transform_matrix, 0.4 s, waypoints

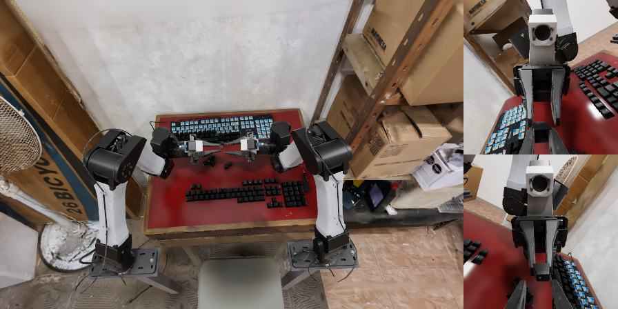R 340 -24 117, 0 100 -1, 87 1 49, 27. L 340 13 121, 2 -100 0, -87 -2 -50, 16. Camera -164 -28 853, 54 -1 -84, -4 -100 -1
right matrix: -0.486 0.874 -0.003 0.340 0.009 0.009 1.000 -0.024 0.874 0.486 -0.012 0.117; gripper: 0.027
left matrix: -0.499 -0.866 0.024 0.340 -0.012 -0.021 -1.000 0.013 0.867 -0.499 0.000 0.121; gripper: 0.016

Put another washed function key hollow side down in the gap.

right matrix: -0.505 0.863 -0.006 0.342 0.003 0.008 1.000 -0.017 0.863 0.505 -0.007 0.121; gripper: 0.026
left matrix: -0.499 -0.866 0.024 0.340 -0.012 -0.021 -1.000 0.013 0.867 -0.499 0.000 0.120; gripper: 0.013
